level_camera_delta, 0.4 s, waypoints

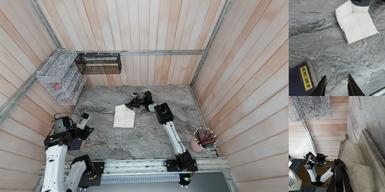R -139 832 584, -96 -2 -29, -1 100 -5, 12. L -359 723 318, 26 77 59, 91 0 -41, 37. Camera 900, 0 77 63, 100 1 0

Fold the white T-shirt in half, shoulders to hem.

R503495505504503502488 L500500500500500500501
